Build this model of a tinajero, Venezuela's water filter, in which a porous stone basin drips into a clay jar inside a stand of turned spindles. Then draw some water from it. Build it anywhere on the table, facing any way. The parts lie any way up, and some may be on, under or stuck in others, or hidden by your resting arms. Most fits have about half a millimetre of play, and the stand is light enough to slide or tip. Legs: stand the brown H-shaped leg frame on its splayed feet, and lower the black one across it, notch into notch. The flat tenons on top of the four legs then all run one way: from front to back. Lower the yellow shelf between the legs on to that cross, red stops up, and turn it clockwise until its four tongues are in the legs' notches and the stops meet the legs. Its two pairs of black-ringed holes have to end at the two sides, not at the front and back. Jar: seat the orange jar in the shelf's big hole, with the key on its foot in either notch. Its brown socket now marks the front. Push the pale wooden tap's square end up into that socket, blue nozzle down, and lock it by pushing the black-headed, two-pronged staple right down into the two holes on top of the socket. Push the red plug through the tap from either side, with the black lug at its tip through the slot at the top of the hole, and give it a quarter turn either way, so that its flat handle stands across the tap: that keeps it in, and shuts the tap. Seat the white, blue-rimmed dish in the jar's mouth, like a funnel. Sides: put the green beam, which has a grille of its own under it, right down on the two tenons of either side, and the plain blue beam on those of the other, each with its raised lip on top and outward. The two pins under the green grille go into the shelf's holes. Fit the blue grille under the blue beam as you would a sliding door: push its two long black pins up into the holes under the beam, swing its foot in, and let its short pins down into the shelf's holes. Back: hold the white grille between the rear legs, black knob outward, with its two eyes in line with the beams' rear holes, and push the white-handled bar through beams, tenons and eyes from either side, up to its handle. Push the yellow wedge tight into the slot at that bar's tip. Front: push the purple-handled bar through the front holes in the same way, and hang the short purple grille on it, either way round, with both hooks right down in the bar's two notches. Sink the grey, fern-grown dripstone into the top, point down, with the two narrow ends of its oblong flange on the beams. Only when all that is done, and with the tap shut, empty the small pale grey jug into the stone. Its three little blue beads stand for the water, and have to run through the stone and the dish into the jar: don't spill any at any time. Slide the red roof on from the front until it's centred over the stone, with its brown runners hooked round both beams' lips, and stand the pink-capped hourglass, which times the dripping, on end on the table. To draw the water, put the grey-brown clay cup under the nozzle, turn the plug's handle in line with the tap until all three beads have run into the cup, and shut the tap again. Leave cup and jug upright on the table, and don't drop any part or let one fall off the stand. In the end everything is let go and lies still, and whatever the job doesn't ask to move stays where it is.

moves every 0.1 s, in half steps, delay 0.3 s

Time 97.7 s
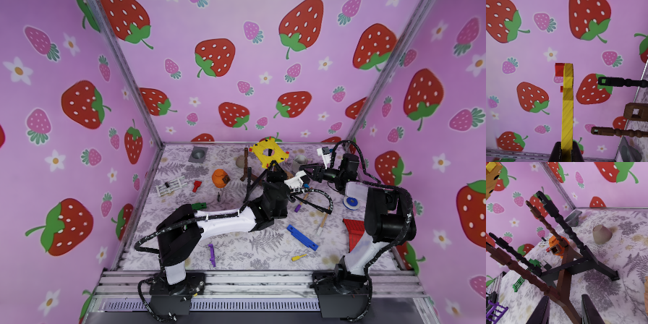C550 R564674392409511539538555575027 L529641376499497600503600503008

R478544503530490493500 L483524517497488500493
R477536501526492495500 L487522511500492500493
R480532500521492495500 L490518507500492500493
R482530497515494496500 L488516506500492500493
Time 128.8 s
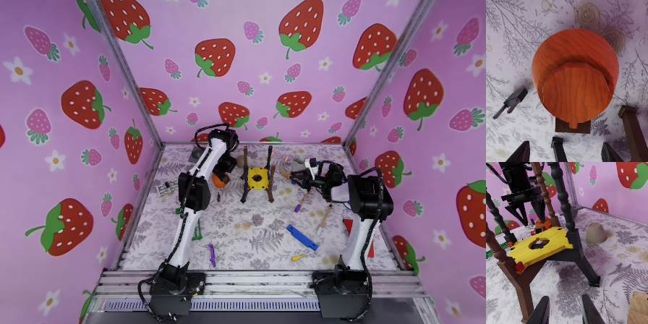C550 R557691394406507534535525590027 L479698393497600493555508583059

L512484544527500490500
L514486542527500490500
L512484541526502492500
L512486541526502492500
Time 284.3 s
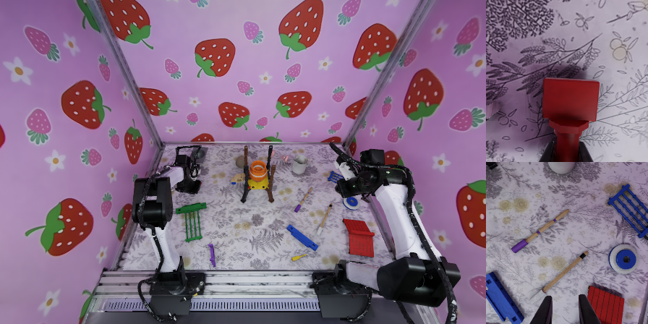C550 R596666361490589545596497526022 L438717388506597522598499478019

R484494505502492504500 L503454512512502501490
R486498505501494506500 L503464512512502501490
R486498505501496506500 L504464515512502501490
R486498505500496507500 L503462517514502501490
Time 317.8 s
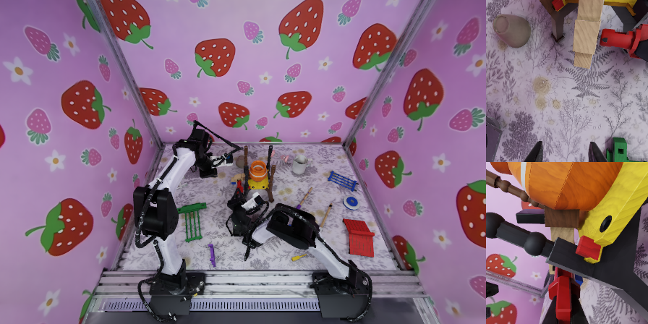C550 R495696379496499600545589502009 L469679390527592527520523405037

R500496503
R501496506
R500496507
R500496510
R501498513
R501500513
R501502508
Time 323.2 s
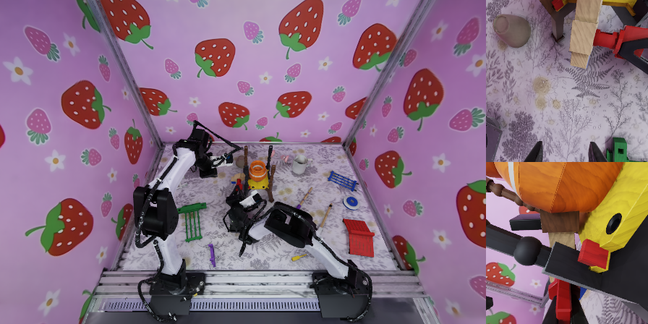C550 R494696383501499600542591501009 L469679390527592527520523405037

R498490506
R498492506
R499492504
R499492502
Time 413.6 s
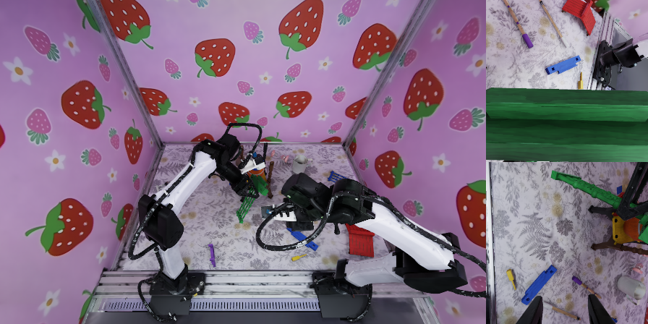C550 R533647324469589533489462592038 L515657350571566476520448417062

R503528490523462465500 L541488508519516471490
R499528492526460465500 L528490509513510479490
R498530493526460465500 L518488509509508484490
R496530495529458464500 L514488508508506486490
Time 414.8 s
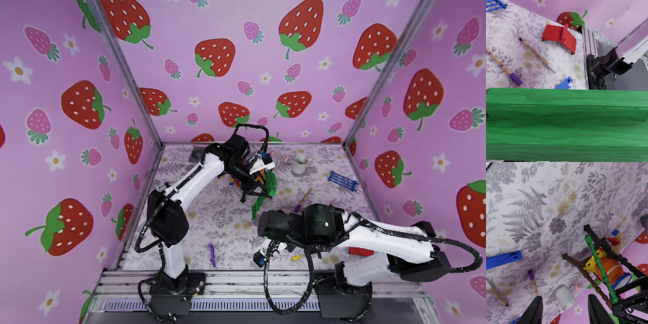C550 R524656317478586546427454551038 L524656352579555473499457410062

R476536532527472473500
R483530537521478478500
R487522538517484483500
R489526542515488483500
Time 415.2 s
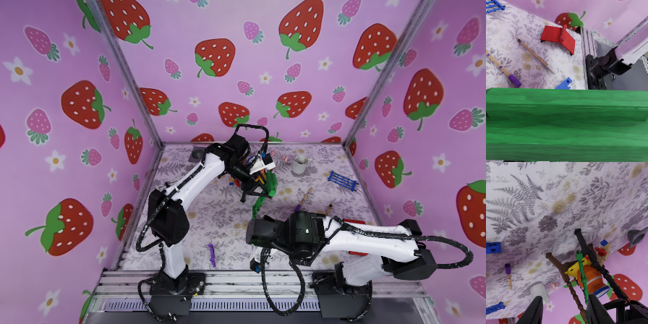C550 R517662320480583552414459531038 L524656352579554472498457410062

R492530538515490483500
R497526530512492484500
R503522527511494486500
R505518526509496487500
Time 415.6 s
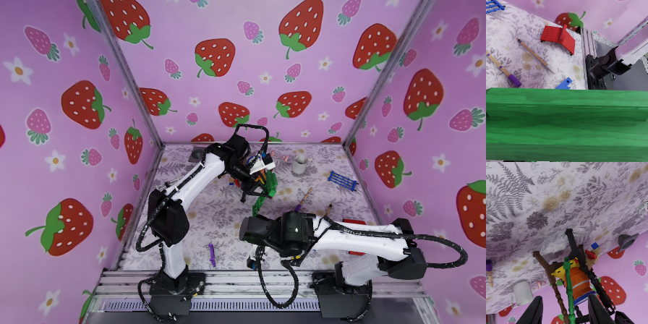C550 R514665325478581555411460523038 L524656352579554472498457410062

R508520526508498486500
R509522524508498486500
R509522524508498486500
R512522521507498488500
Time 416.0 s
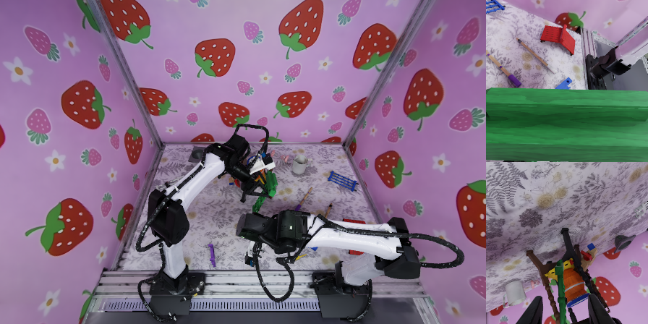C550 R512666327478579557410461520038 L524656352579554472498457410062

R513518517505498486500
R514518511505500486500
R516516509504500488500
R516514509504500488500
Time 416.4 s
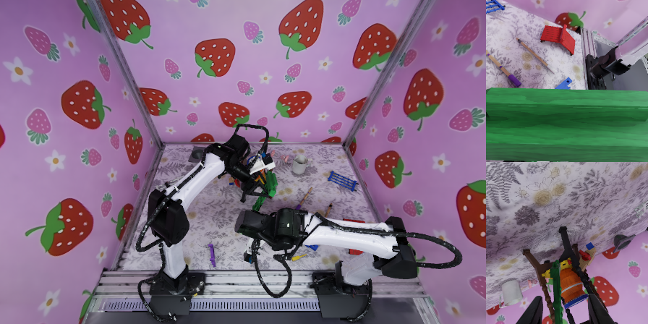C550 R511667330478579557410461519038 L524656352579554472498457410062

R517512507504500488500
R515512506503500490500
R514512505502500491500
R510508503502500494500
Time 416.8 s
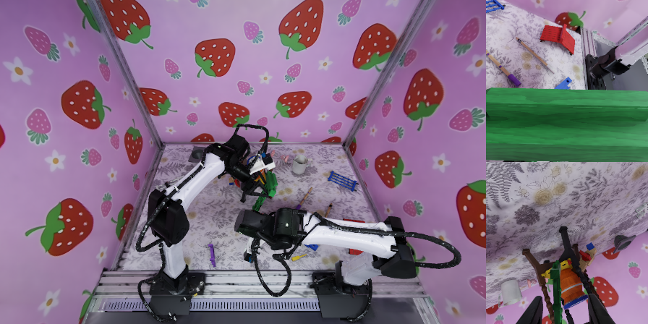C550 R511667330479579558409462518038 L524657352579555472498457410062

R507504500
R504502498
hold
hold
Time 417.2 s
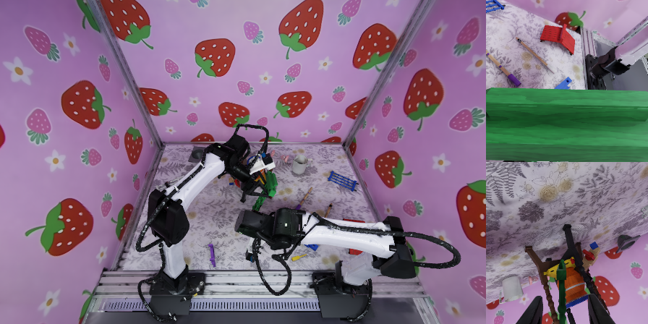C550 R513669331482579559408465518038 L524657352579555472498456410062

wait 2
R499506504
R497512510497502500500
R493518512
R488518516
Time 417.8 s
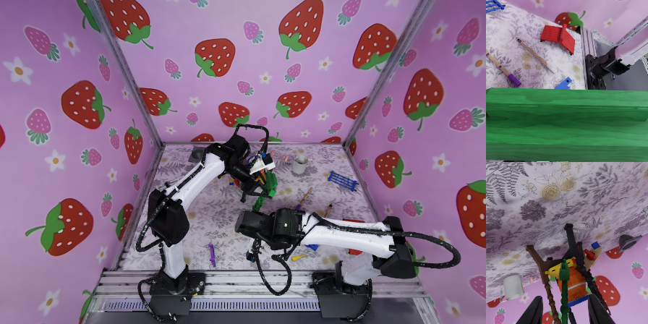C550 R513669331482579559408466518038 L524657352579555472498456410062

R485522514
R484522515
R482520514
R481516513496498505500
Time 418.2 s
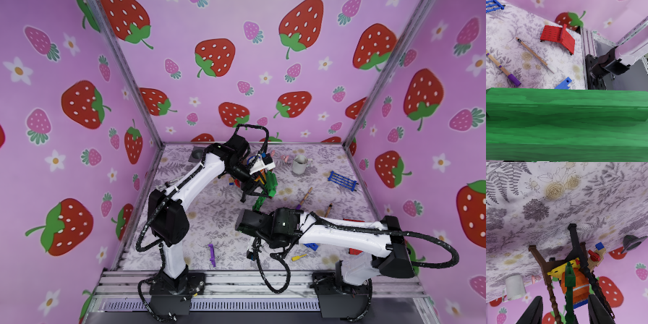C550 R514672333485579559407468519038 L524657352579555472498456410062

R481514509496498505500
R481514509496498505500
R484514511498498506500
R486516509498498506500
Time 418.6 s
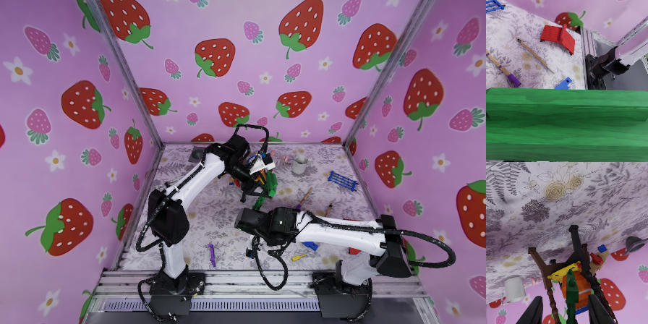C550 R513675335485579559407468520038 L524657352579555472498456410062

R487512508496498505500
R485506504496498505500
R486502502498498506500
R487500501498498506500
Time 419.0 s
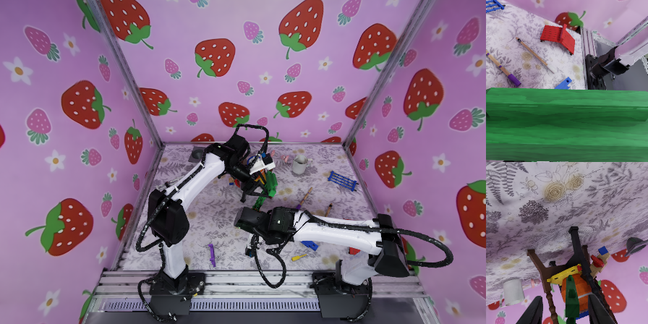C550 R513677336485579559407468519038 L524657352579555472498457410062

R487498501498498506500
R488500499
R490500500
R493500500
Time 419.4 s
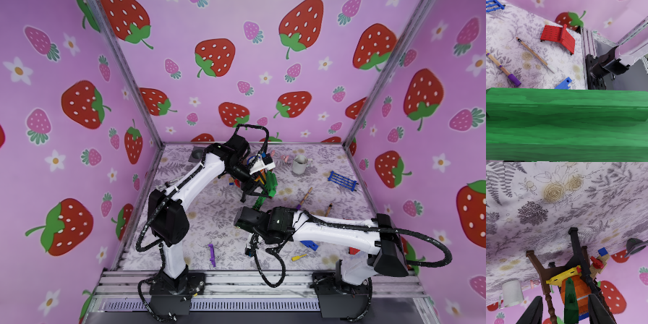C550 R512677337484579559407467519038 L524657352579555472498457410062

hold
hold
hold
hold
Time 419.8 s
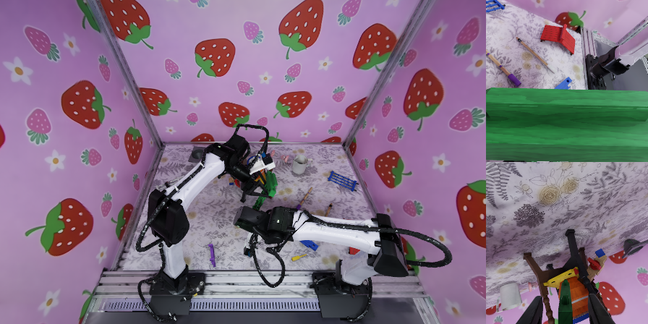C550 R511677337482579558408466519038 L524657352579555472499457410062

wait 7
R502498501500500500462
R502498501500500500462
R502498501500500500484
R502498501500500500491
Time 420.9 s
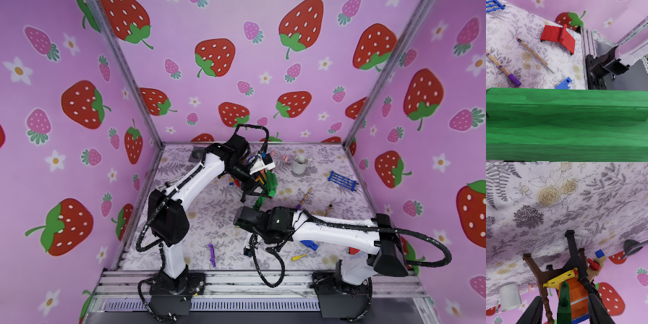C550 R511677337482580558408466519016 L524657352579555472498457410062

R502498501500500500491
R502498501500500500491
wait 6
L500500500500500500524
L500500500500500500524
L500500500500500500521
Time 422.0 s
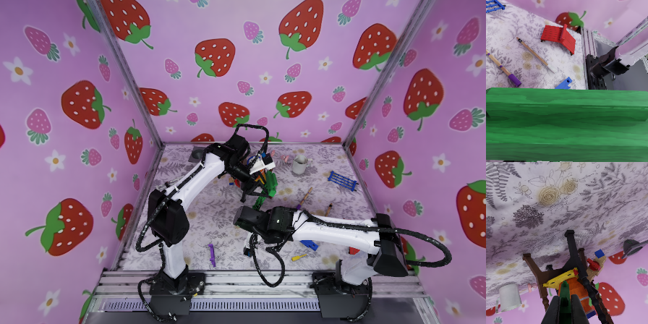C550 R511677337482580558408466519010 L524657352579555473499457410062

R498498496
R496498495
R497498498
hold
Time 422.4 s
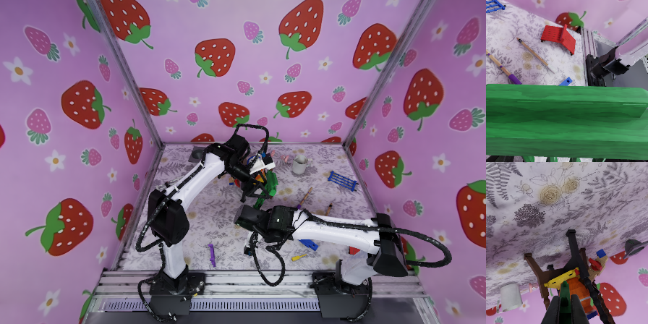C550 R511678337483580558408466519010 L524656352579555473499457410084

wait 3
L486492505
L472484511
L457472515
L444470518
L447478511494502501500
L456492505490504503500
R501484488499502502491 L476514499486504505500
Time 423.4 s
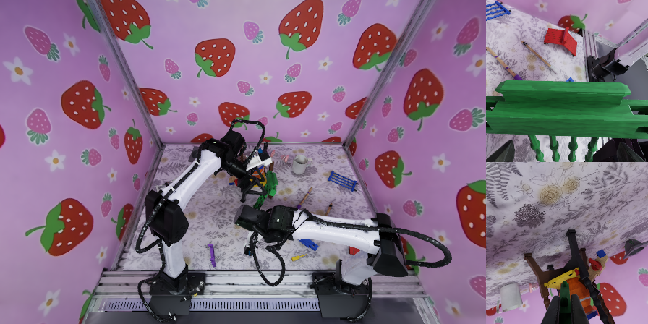C550 R511678337483580558408466519010 L519650355580555476500461408084

R504472478498502503491 L488524499485506504500
R517456477492512507491 L498526499486504502500
R530444483486520512491 L502524501489504502500
R546440492481532519491 L502520504492502501500
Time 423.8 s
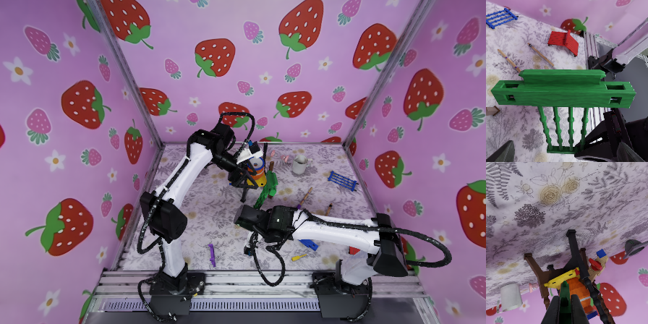C550 R511677336483580557408467519010 L513646355580555476500461408084

R553444492476536522491 L502520504493502500500
R558458495472542521491 L502518507493502500500
R557466497469542522491 L502512504
R554474495469544522491 L502508501
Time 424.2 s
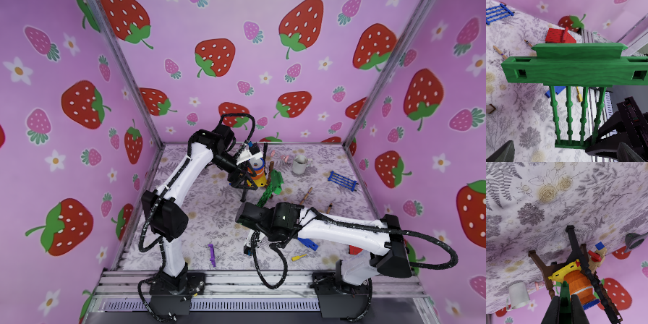C550 R514668335482582555413460530010 L513647355579555474499459409084

R551476495469544525491
R548476493469544525491
R544474495471544526491
R540474492471544526491
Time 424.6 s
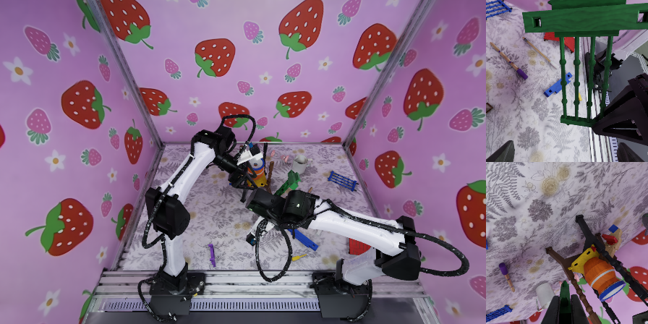C550 R522663337484586548427457553010 L513649356579555473498457410084

R538476493471544526491
R536480492471544526491
R534480490471544529491
R533480489471544529491
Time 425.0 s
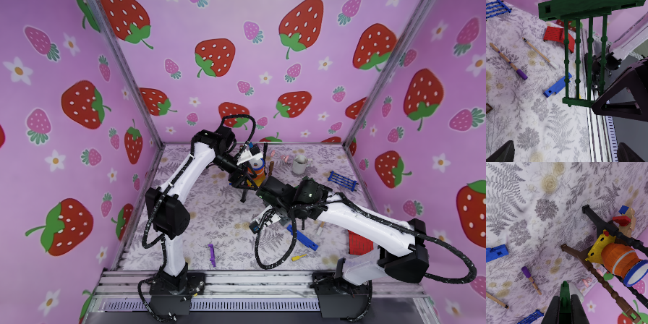C550 R528660338483589542446456572010 L513649356579554472498457410084

R530478490471546529491
R526478492471546529491
R524480491471546529491
R523480489473544527491
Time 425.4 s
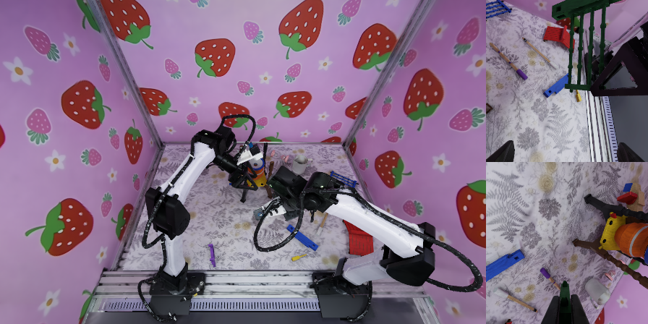C550 R534657339481591536469459586010 L513649356579554472498457410084

R521478488473544527491
R518478489471544529491
R520478490471546529491
R517480490471546529491 L495486504504498498462
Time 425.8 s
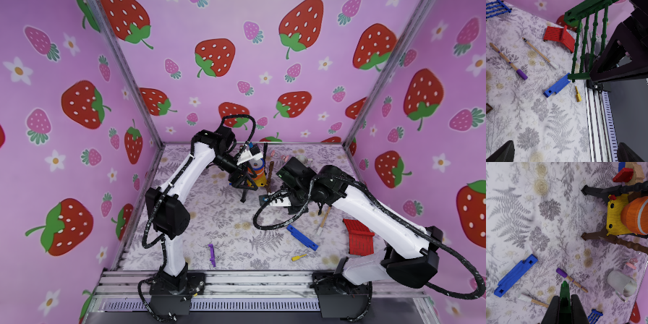C550 R538655341478592532494466594010 L513649356579554472498457410084

R516478489473546530491 L492474507509498494462
R513478489473546530491 L488460506518498489479
R513478489473546530491 L488446503527498483500
R509476492472544531491 L488436496538500478500
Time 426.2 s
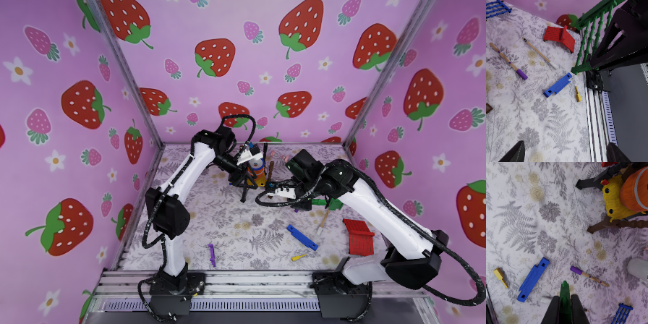C550 R541653342474593527519477595010 L513649356579554473498457410047

R509476492472544531491 L489432492543500475500
R508476493470544530491 L493438492547500473500
R506476492470544530491 L497446498550500472500
R503478492470544530491 L503450502553500472500
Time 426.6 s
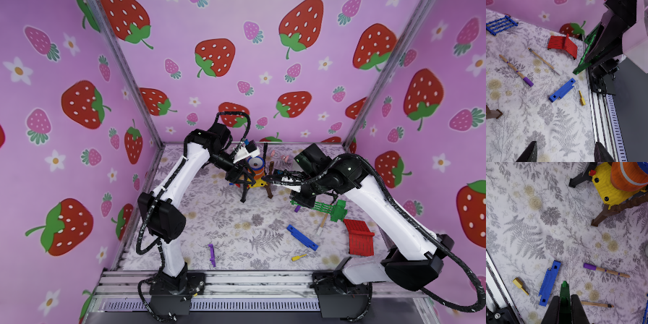C550 R544650343469592524542490590010 L511641355584551480497469405046

R502480494470544530491 L506450505554502470500
R501480496470544530491 L510450507554502470500
R502478497470544530491 L511448508554500470500
R501478498469544532491 L514448508554500470500
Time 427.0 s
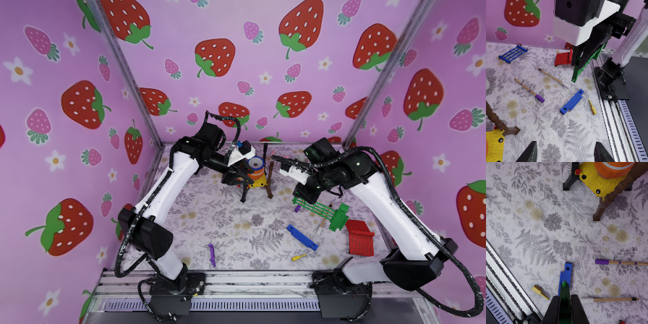C550 R547648344464590522562505578010 L510635352589544490494492401046

R500480500469544532491 L516446509555500469500
R499480502469544532491 L517442510557500470500
R498480503469542532491 L521440508557500470500
R496478505468542533491 L527438507555498469500
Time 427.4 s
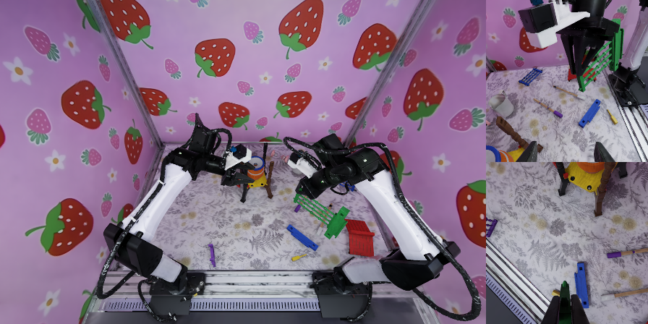C550 R549646346458588522576521561010 L511630352594534499494515401046

R497478508468542533491 L527436507554498468500
R496480509468542533491 L528436509550496470500
R494484511468542533491 L528436513547494470500
R493484512465542534491 L531446513539494474500
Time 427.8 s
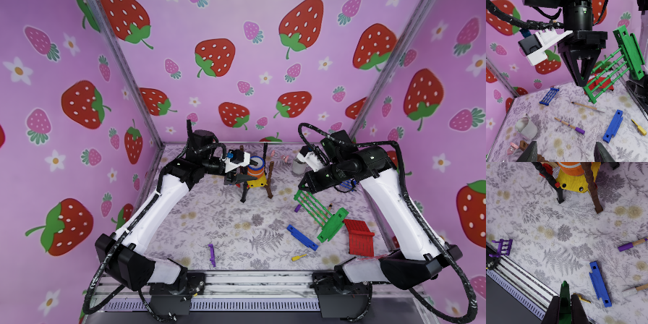C550 R551643348452585523584537540010 L514625351598521504495538408046

R494482515467540535491 L533454512531492478500
R495482521467540535491 L523462512522492484500
R495480521468540536491 L515472513514490488500
R495480524468540536491 L505486516508490493500
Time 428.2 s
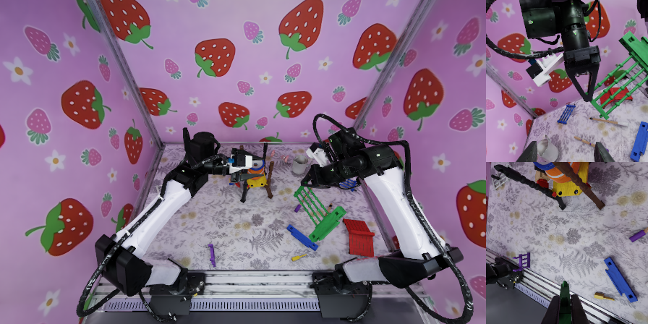C550 R553641350447582523585550516010 L518619351600509504499554416046

R495478524468540536491 L504492515504490495500
R495478526470538537491 L504496515502492497500
R494478528470538537491 L505496514502492497500
R495480531470538537491 L503498512502494497500
